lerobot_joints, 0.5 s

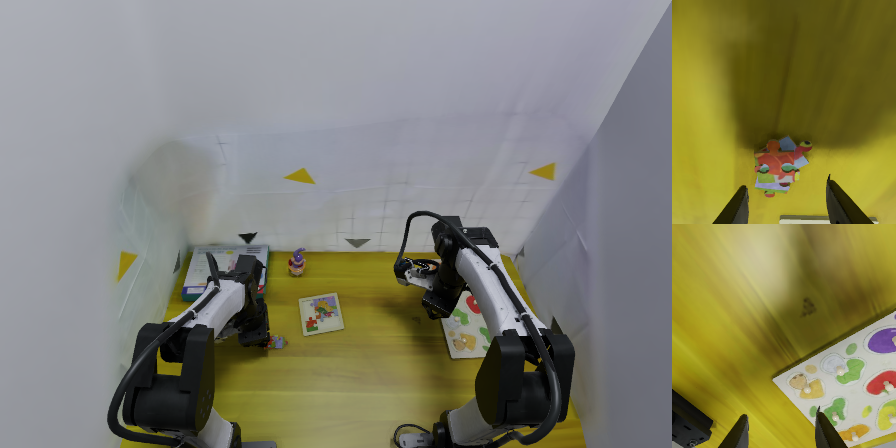R joints -1 91 76 -78 0 -56, 265 -235 149, -4 0 -100, 82 -57 -3, 37. L joints -7 94 54 -50 7 -107, 259 177 44, -1 -11 -99, 98 18 -3, 44. Camera -77 23 903, 62 -4 -78, -5 -100 2
{"right_j1.pos": -0.9, "right_j2.pos": 90.6, "right_j3.pos": 75.8, "right_j4.pos": -77.6, "right_j5.pos": 0.3, "right_j6.pos": -55.8, "right_grip.pos": 41, "left_j1.pos": -6.9, "left_j2.pos": 93.9, "left_j3.pos": 54.0, "left_j4.pos": -50.4, "left_j5.pos": 7.2, "left_j6.pos": -106.9, "left_grip.pos": 48}

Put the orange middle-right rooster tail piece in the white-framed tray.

{"right_j1.pos": -1.7, "right_j2.pos": 87.9, "right_j3.pos": 76.6, "right_j4.pos": -77.8, "right_j5.pos": 0.7, "right_j6.pos": -57.0, "right_grip.pos": 41, "left_j1.pos": -7.3, "left_j2.pos": 94.5, "left_j3.pos": 53.7, "left_j4.pos": -50.2, "left_j5.pos": 7.7, "left_j6.pos": -107.8, "left_grip.pos": 48}
